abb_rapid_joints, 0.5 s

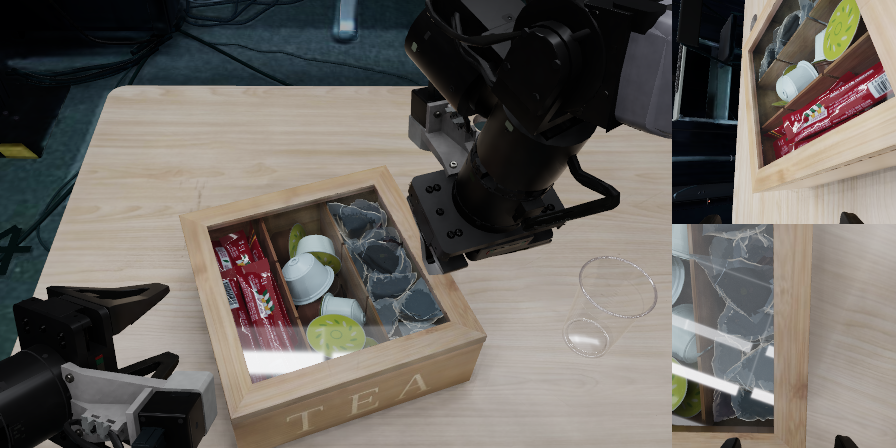R joints 33 87 75 -64 3 13, 268 -64 147, 22 9 -97, 33 -94 -1, 46. L joints 25 25 21 -40 55 110, 196 177 144, 72 -56 -41, -51 -2 -86, 57. Camera -54 49 552, 66 -2 -75, -1 -100 1
T_ROB_R: MoveAbsJ [32.6,86.6,74.9,-64.0,3.2,13.2], vmax, fine, tool0;
T_ROB_R: g_MoveTo 46.3;
T_ROB_L: MoveAbsJ [25.3,25.5,20.8,-39.5,54.9,109.8], vmax, fine, tool0;
T_ROB_L: g_MoveTo 57.0;

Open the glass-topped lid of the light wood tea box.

T_ROB_R: MoveAbsJ [32.9,87.1,74.5,-63.9,3.8,13.9], vmax, fine, tool0;
T_ROB_R: g_MoveTo 45.5;
T_ROB_L: MoveAbsJ [22.8,22.7,12.9,-30.9,58.7,114.4], vmax, fine, tool0;
T_ROB_L: g_MoveTo 56.6;
